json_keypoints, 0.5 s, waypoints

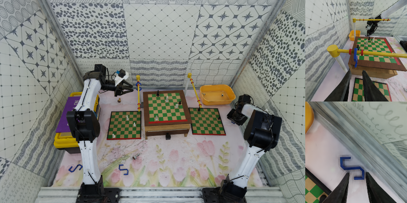R 436 -507 19, 26 -25 -93, -72 -69 -1, 36. L 498 169 262, 18 -91 -37, -98 -18 -4, 25. Camera -99 49 879, 63 -1 -78, 0 -100 1
{"right": {"points": [404.8, -477.3, 130.8, 455.6, -487.9, 19.1, 415.6, -526.4, 18.3]}, "left": {"points": [476.2, 278.2, 306.1, 476.1, 164.7, 260.8, 520.7, 173.0, 262.6]}}

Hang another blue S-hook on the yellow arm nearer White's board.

{"right": {"points": [399.9, -476.7, 124.3, 448.1, -485.8, 11.2, 407.8, -525.2, 11.2]}, "left": {"points": [482.1, 278.1, 293.7, 478.0, 163.2, 252.5, 523.8, 170.9, 252.6]}}
